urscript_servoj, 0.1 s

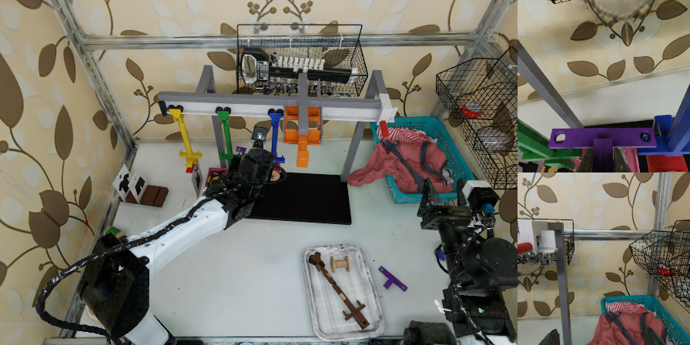R joints -4 24 30 6 0 0, 260 -325 364, 98 -7 18, -7 -100 0, 60. L joints -40 93 72 -8 -37 -5, 429 80 270, 93 0 -37, -8 -97 -21, 14. Camera -115 49 881, 62 2 -78, 0 -100 -2
servoj([-0.0624, 0.4267, 0.5172, 0.0960, 0.0031, -0.0077]) # right
rq_move(91) # right
servoj([-0.6922, 1.6147, 1.2602, -0.1453, -0.6391, -0.0824]) # left
rq_move(217) # left

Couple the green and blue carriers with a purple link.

servoj([-0.6868, 1.6166, 1.2536, -0.1538, -0.6286, -0.0831]) # left
rq_move(255) # left
